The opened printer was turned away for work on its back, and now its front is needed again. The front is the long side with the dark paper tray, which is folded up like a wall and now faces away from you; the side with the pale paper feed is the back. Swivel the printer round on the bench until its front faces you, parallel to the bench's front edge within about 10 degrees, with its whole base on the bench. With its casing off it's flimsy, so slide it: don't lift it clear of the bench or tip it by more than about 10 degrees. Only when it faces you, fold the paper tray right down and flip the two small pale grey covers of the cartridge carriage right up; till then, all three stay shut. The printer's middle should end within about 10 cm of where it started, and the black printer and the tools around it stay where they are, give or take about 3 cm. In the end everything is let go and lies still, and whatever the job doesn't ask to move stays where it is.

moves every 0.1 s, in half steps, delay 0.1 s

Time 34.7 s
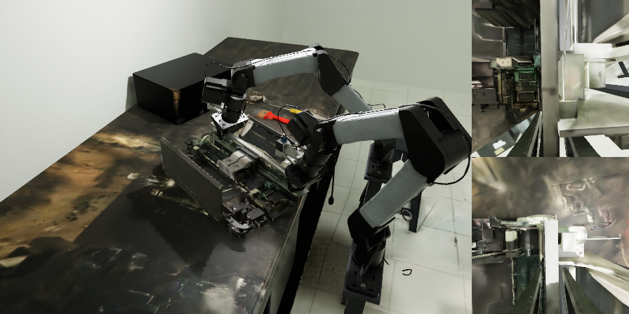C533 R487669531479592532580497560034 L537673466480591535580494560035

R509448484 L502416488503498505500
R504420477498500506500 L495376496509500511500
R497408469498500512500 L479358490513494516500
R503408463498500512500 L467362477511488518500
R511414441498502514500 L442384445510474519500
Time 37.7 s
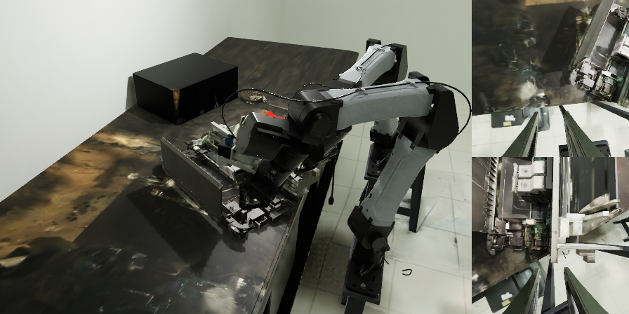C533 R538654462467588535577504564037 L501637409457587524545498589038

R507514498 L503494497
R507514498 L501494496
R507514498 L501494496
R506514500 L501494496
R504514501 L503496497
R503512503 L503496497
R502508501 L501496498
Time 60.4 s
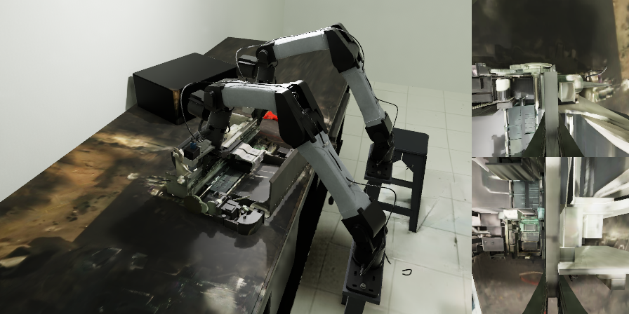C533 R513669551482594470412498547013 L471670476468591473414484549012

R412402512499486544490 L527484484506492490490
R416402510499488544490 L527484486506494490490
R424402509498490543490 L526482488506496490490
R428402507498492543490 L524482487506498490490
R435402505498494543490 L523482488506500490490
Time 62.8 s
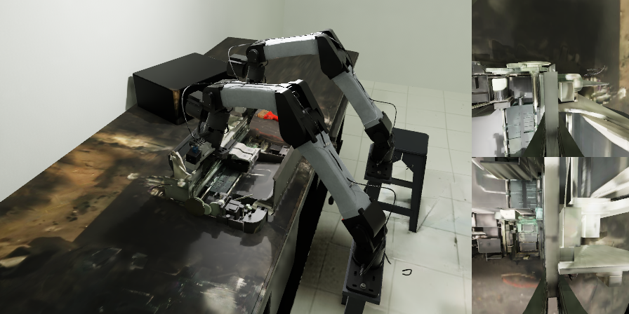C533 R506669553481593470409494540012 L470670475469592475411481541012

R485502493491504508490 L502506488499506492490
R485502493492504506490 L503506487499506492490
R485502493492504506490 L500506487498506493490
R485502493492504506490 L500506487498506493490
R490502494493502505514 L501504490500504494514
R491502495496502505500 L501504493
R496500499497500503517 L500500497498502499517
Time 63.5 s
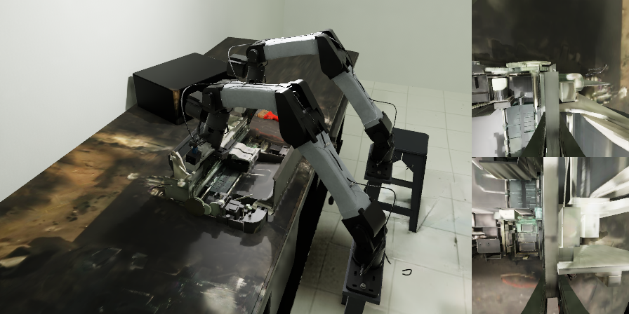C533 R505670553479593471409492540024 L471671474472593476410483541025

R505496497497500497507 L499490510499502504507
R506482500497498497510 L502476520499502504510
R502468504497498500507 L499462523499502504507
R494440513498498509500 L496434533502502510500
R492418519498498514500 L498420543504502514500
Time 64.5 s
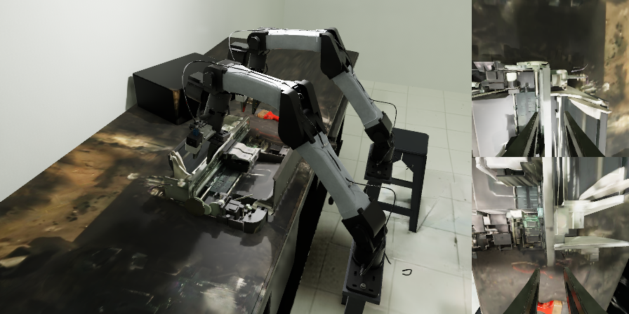C533 R508657553481595475412495548034 L472656476469593478411480541037

R529432376494584479492 L513416503504534514500
R542454373494600474489 L517426499502540510500
R550468382498610472492 L519438496499542507500
R558472397502618476489 L521446494498544506500
R562470405506622481492 L521448494498546506500
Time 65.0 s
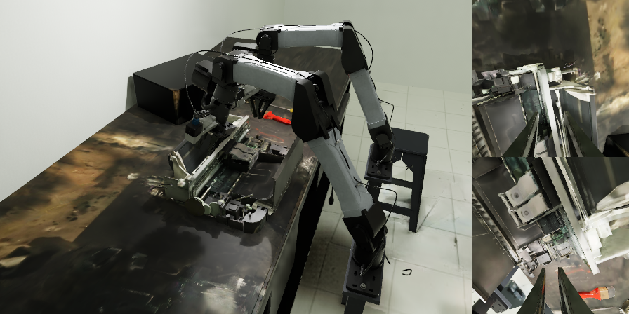C533 R516652527492599486447508585016 L475648475463592487421477557037

R567470415508624491492 L519448493498546506500
R572472422511624496495 L519448490496546507500
R564486439510612503500 L519450487498546509500
R553500456509600508500 L522452487497546510500
R538522477505574507494 L523454485497546510500
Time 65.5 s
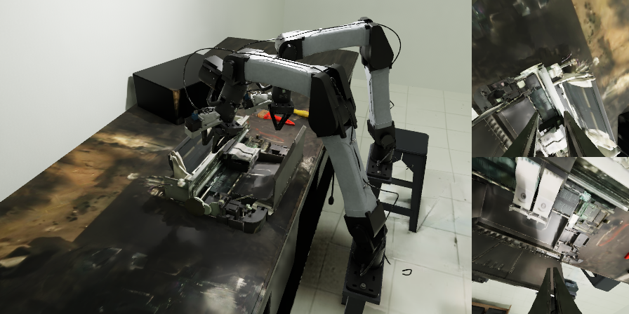C533 R530653510495600500510500599006 L479644472461592495439478576037

R526536488502552507494 L523454485497544510500
R527534489499532507500 L523458485495544512500
R537522484496518507500 L522460487495544512500
R552502476495510509500 L524464487494546513500
R561490468495506509500 L524464487494546513500
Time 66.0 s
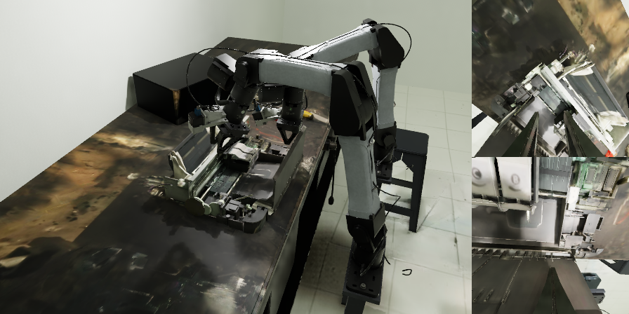C533 R538664507496600505531497595000 L483641469458591503460478589037

R567494465495504509500 L527468486493546515500
R569506462494502508500 L526468488494546516500
R567520465495504506500 L527472486494544516500
R565530466493504505500 L526472485493544518500
R557538470495504503500 L527476486493544518496
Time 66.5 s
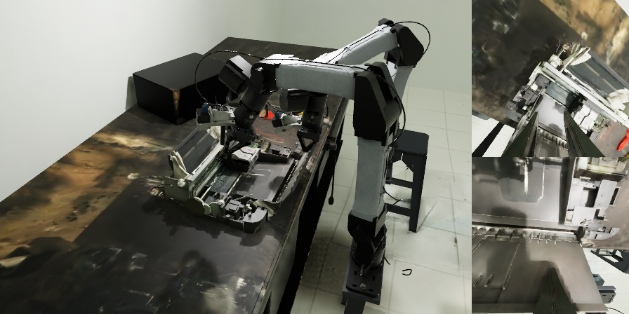C533 R551668501493600506530497595000 L489641465454588511485480597037

R553544474493504502500 L527476486493544518500
R542544478493504502500 L529480488492544519500
R534542482493504502500 L527480486492544519500
R526536485493504502500 L529484488490544521500
R520530488493504502500 L527486489490544521500
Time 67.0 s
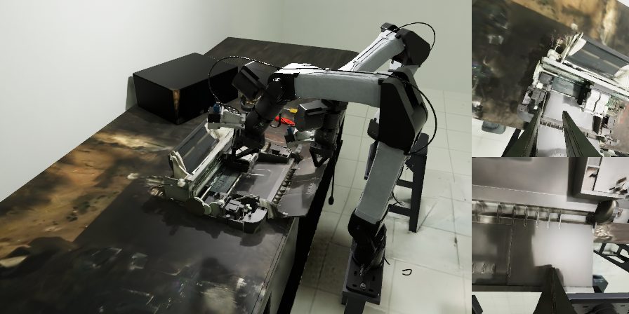C533 R559679498493600506531497595000 L495641460451585518510485598034

R513514490494504500500 L527488489489544522500
R518512491494502495500 L527490489489544522500
R518488491495500493500 L526492491489544522500
R516466490492500494500 L526494494488542524500
R503430503491500498500 L518506516489536525500
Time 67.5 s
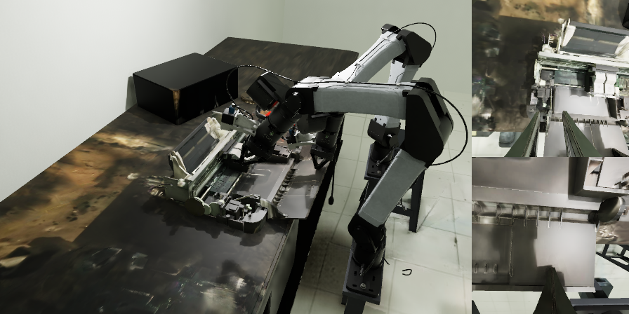C533 R560679498492599508532495594000 L501644457448581525535493594034

R481398510486500507500 L511516533489530525500
R451380537483500520500 L508532567491520526500
R440380567482498527500 L509544591492510528500
R451388598487494528500 L517556604494500529500
R463390612491490529500 L527566599498488527500
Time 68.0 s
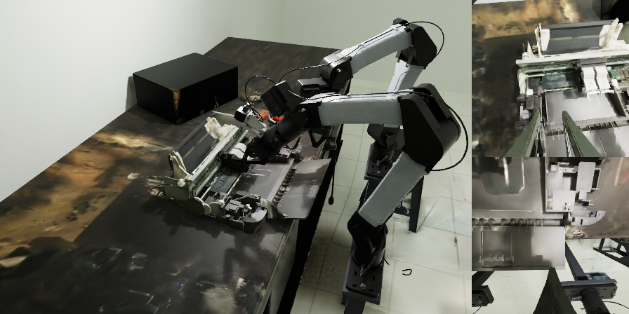C533 R555661512489599506540499592000 L504652473440572534550501586034

R480388619497486531500 L543560591504482529500
R493386623503484531500 L552550584510480532500
R511390611508482531500 L562540566515478531500
R520394601512480529500 L564534551518478528500
R523416569511480525500 L549520529516480524500
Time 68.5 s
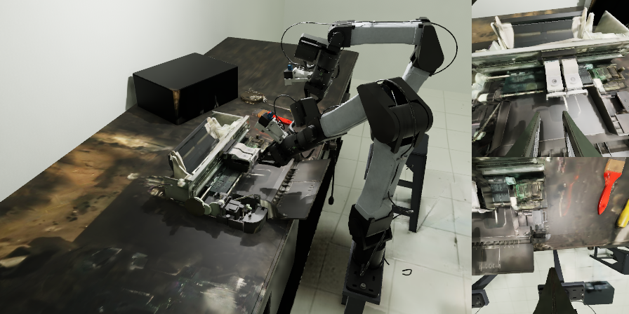C533 R557643541477597512545500590000 L518666493428559538548503588034

R517430545509480521500 L534506516514482520500
R507452514506480515500 L513494503511484515500
R496462499501484514500 L504488501507488511500
R492468491500488513500 L500486500504492508500
R494468492498490514500 L502486504504494508500
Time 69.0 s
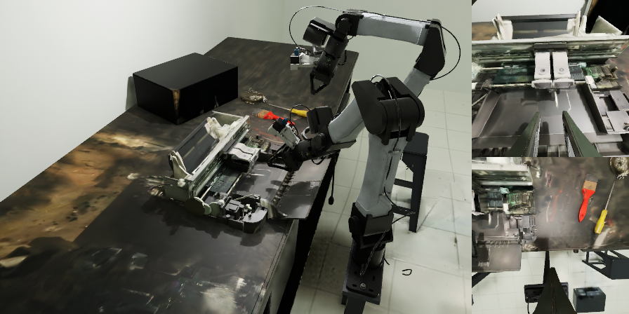C533 R560638547473595515539497592000 L521669494423552536543501591034

R494470492498492514500 L503488505502496507500
R495470490498494514500 L505488507502498507500
R495470490498494514500 L505490507503498505500
R495470490498494514500 L505490507503498505500
R495472490497494513500 L506490508503498505500
R495472490497494513500 L505488510502498507500
R494472492497494513500 L505488510502498507500
R494472492497496513500 L505488510502498507500
R494472492497496513500 L505488510
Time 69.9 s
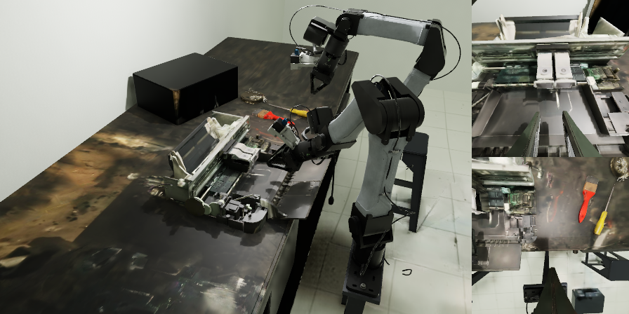C533 R560638547473595515538497592000 L521669494422552535542501591034

R494472492497496513500 L505488510
R494472492497496513500 L502488507
R494472492497496513500 L499490504
R494472492497496513500 L499490504
R495476490498496512500 L500492506
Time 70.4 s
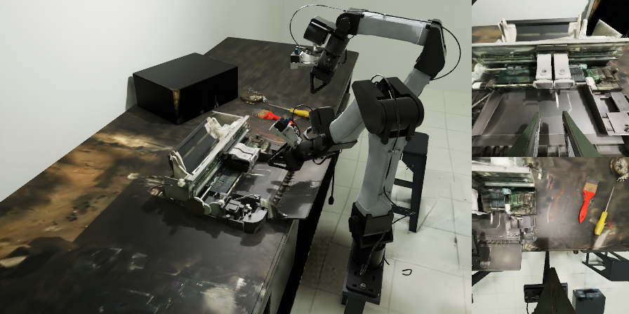C533 R559637547470595514538499592000 L522668494421550534541502591034

R496482492501496508500 L500492506
R498492496 L500492506
R500496497 L499494507
R498496499 L499494507
R497496497 L500494506
R498496499 L500492506
R498496499 L500492506
R498496499 L500492506
R498496499 L500492506
R498496499 L500492506
L500492506
L500492506
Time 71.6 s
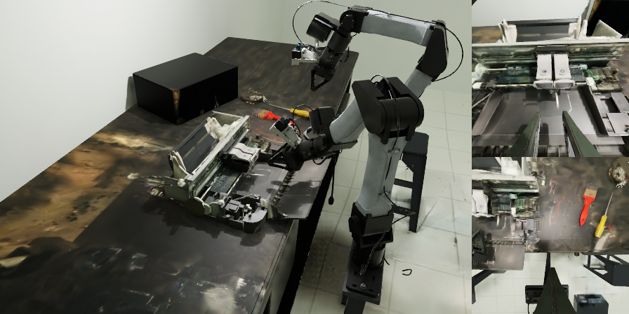C533 R559635546467593513537500593000 L522668494420550534541502591034

L500494506
L499494507
L498494506
L498494506
L495500509
L491508514
L485524521
L477538525501500498500
L471542525501500498500
L467542524
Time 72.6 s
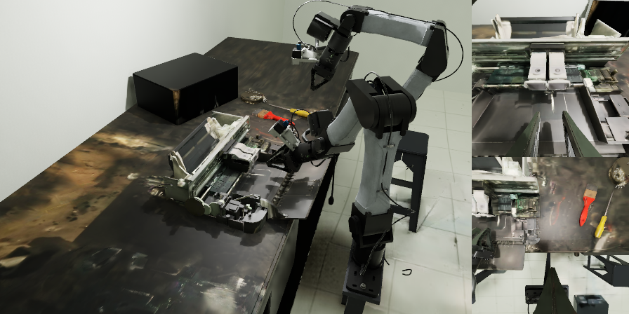C533 R559635546467593513537500593000 L520673498420548536540499592034

L463528529501504498500
L459516533503504500500
L459504533
L459500530500506500500
L462496526500506500500
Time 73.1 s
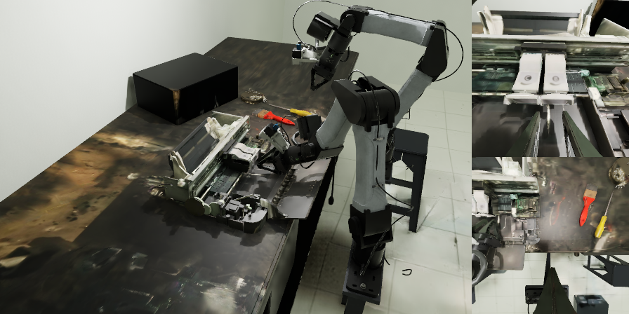C533 R559635546467593513537500593000 L513676504419546536539497592034

L463496521498506499500
L462476520503504503500
L459452520507502504500
L465422517512500510500
L466396516517498514500
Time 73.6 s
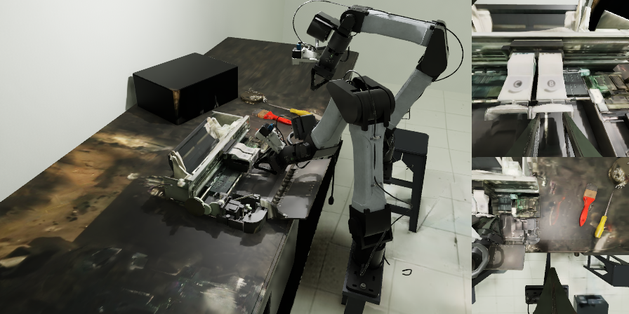C533 R559635546467593513537500593000 L512678505422549537543499590034

L467374514521498518500
L468356513526496522500
L464346512528494526500
L465346507528492529500
L466384500516494524500
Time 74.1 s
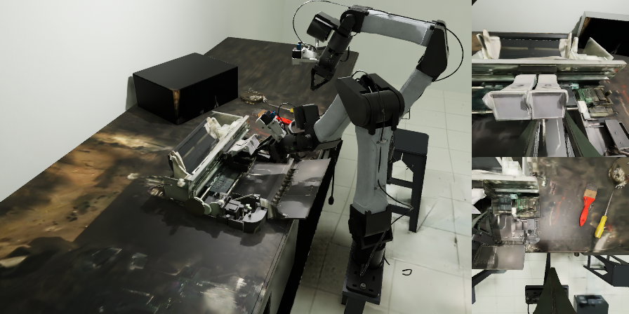C533 R559635546467593513537500593000 L510660508418538543543492590034

L467420496507494519500
L463434497503496518500
L460432500506496518500
L459436502504498517500
L461442503503498515500
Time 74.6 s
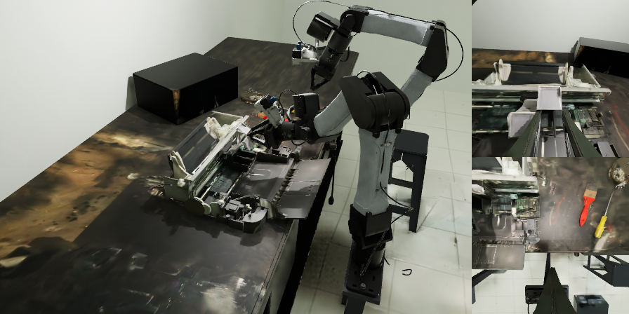C533 R559635546467593513537500593000 L507652508414530542542493590034

L458440504503498515500
L452434504504496514500
L452432504507496514500
L451430506508496512500
L466440497508496509500
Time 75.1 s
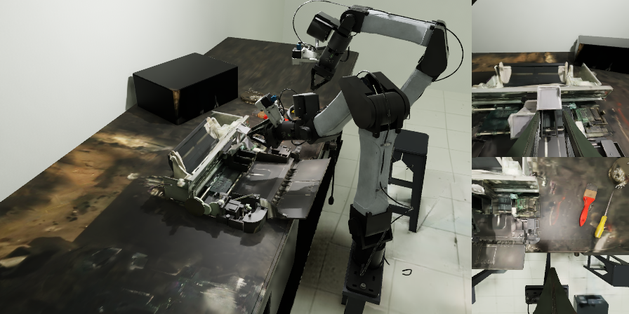C533 R559635546467593513537500593000 L507652508414530542544499590034

L479450490508494506500
L506472474503494503500
L532490456498494499500
L546492434492496491500
L553498419484498481500
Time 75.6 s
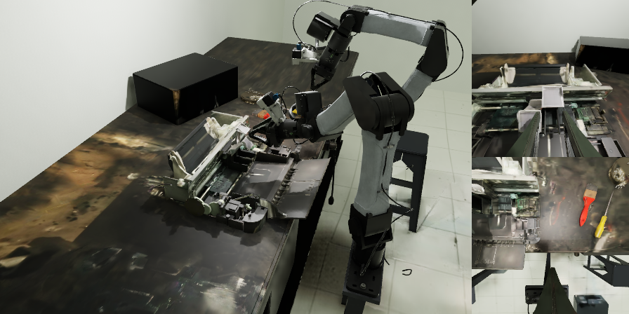C533 R559635546467593513537500593000 L510652503414533539542502591034

L548466399488498471500
L546438384493498462500
L539432402506498465500
L533436433517498470500
L517462470517498480500
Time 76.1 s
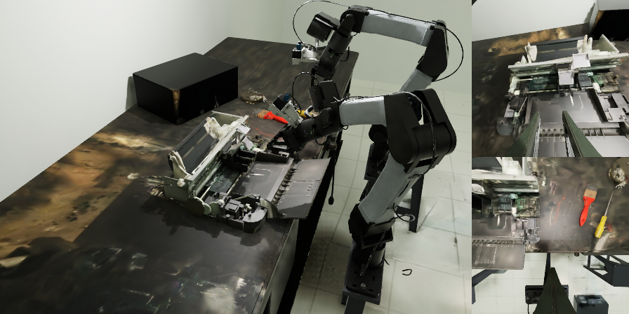C533 R559635546467593513537500593000 L521644479423556530541508591034

L506484492512500486500
L499492504509502492500
L497494503505502494500
L499492502505500494500
L499490502505500497500
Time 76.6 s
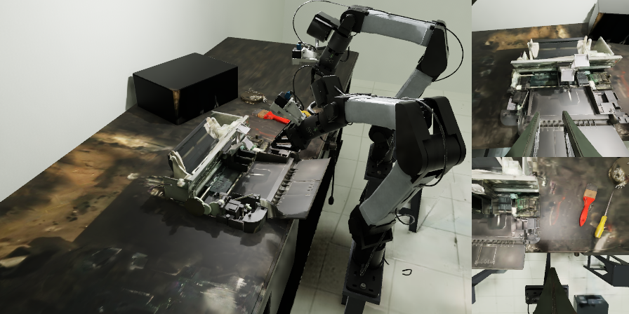C533 R559635546467593513537500593000 L522643478425558532541504591034

L496490502505500497500
L496492502
L496492502
L496492502
L496492502
L496492502
L497490503
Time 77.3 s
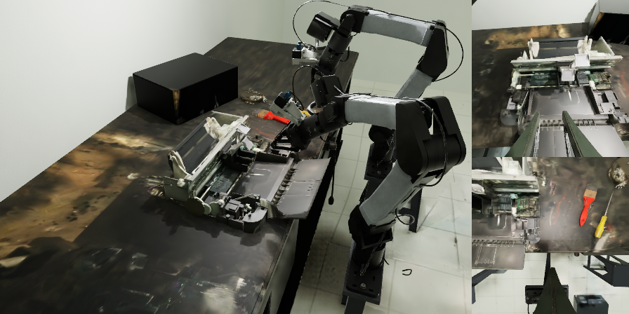C533 R559635546467593513537500593000 L522643478425559532541503591034

L500492503
L502494501
hold
hold
hold
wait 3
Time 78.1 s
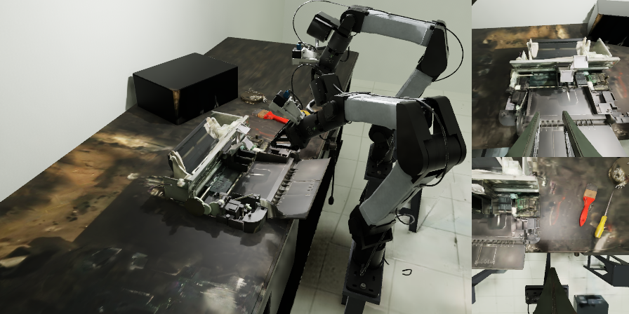C533 R559635546467593513537500593000 L522643479426559533541501591034

hold
hold
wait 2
L496510507502500501494
L496518517500500503494
L493544533500500506490
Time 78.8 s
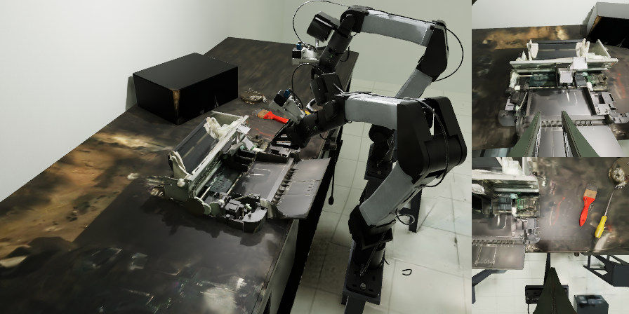C533 R559635546467593513537500593000 L521641480425557535541499591029

L495576543496500507493
L497608537491498508488
L505626528487498510491
L509622518487498510491
L512618508485496511494
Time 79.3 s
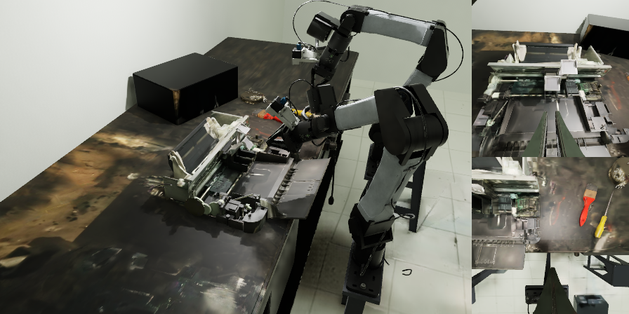C533 R559635546467593513537500593000 L519654492422549539542494591010

L506602500487496512491
L497588495487496510495
L481566492485496508500
L467548496485498508500
L459538496485498508500
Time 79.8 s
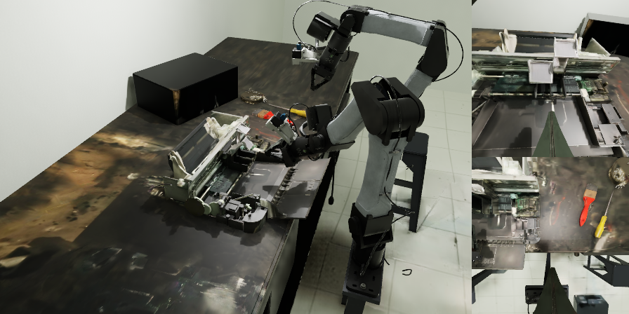C533 R559635546467593513537500593000 L517664497419543540541494591000

L454532498485500508500
L465524504486502507500
L475518508489504507500
L488518505490506502500
L496520502489504501500
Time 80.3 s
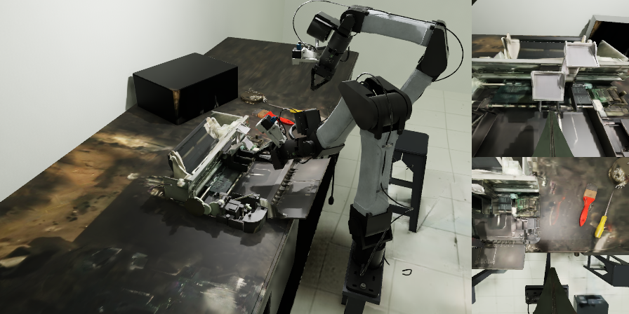C533 R559635546467593513537500593000 L509666497416541537539497592000

L500518500492504501500
L500520500492504501500
L501522498492504501500
L503522497492502501500
L501522496490502499500
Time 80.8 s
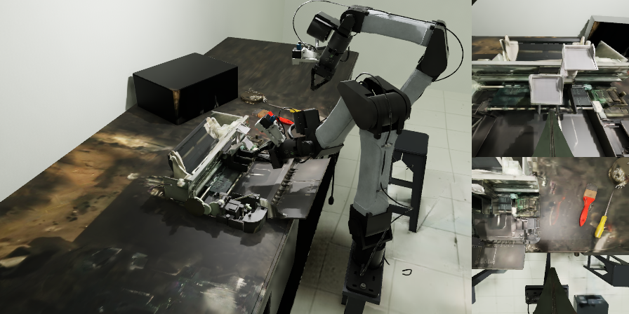C533 R559635546467593513537500593000 L509665498417540538540498592000

L501522496490502499500
L501522496490502499500
L501522496491502498500
L501522496491502498500
L501522496493502499500
L501520496493502499500
L501520496492502501500
L496512499493502502500
L492504501493502502500
L478486505496502505500
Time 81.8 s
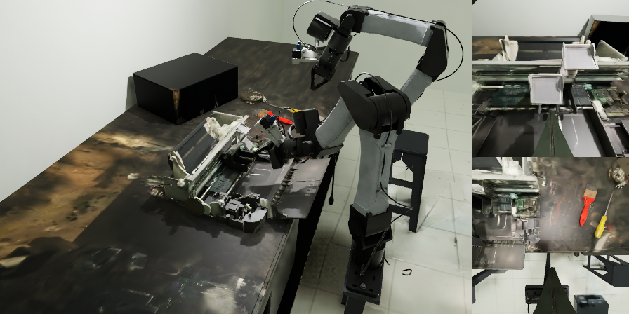C533 R559635546467593513537500593000 L509665498417540537540498592000

L471470510498502509500
L467464511499502510500
L468462513500502513500
L470460514501502514500
L471462512500504513500
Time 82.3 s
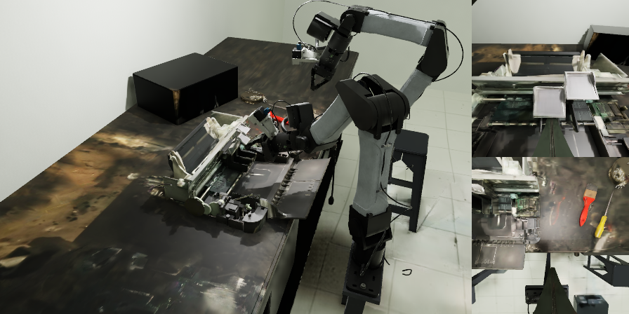C533 R559635546467593513537500593000 L502657500414534538539497592000

L475468511498504512500
L478468510497504510500
L480466512499502510500
L478460510502500510500
L481460510505498510500
